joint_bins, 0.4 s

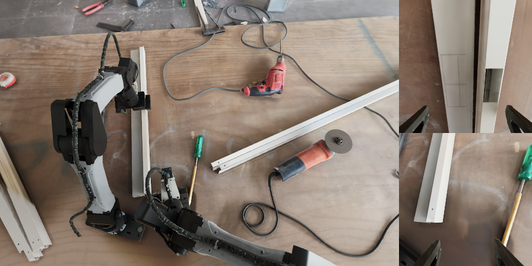R joints 83 113 82 -29 27 50, 133 156 107, 51 39 -77, 47 -87 -13, 62. L joints 11 122 94 -56 -2 -12, 419 398 50, 9 5 -100, 39 -92 -1, 92. Camera 47 28 814, 40 11 -91, 26 -96 0

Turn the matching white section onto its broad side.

128 128 128 128 128 128 169 123 137 137 128 127 122 255
